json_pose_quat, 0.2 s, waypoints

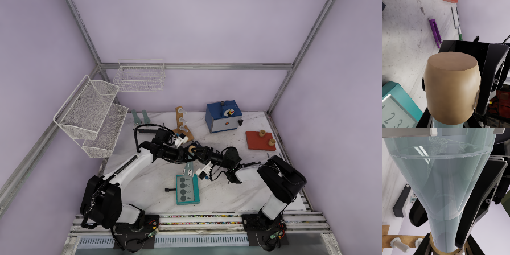R 280 34 197, 30 95 9, -20 -3 98, 36. L 242 46 186, -5 -88 -48, -26 -45 85, 28. Camera -120 54 882, 63 -1 -78, -1 -100 1
{"right": {"position": [0.280, 0.034, 0.197], "rotation": [0.180, 0.041, 0.673, 0.716], "gripper": 0.036}, "left": {"position": [0.242, 0.046, 0.186], "rotation": [0.508, 0.851, -0.125, 0.047], "gripper": 0.028}}

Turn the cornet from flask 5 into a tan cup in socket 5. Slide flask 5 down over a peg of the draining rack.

{"right": {"gripper": 0.024}, "left": {"rotation": [0.508, 0.851, -0.124, 0.045], "gripper": 0.015}}
